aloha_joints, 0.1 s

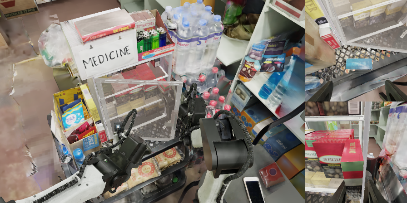R joints -13 97 31 61 -25 -1, 435 -253 160, 97 22 -7, 22 -97 -1, 33. L joints -59 84 55 -26 -33 -37, 263 -26 131, 71 -12 -70, -18 -98 -2, 80. Camera -127 -4 855, 60 -20 -77, -30 -95 1
[-1.022, 1.464, 0.951, -0.462, -0.570, -0.652, 0.85, -0.224, 1.686, 0.533, 1.070, -0.444, -0.024, 0.35]

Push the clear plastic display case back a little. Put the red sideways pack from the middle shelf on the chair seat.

[-1.022, 1.464, 0.951, -0.461, -0.570, -0.652, 0.85, -0.247, 1.690, 0.543, 1.071, -0.482, -0.024, 0.57]
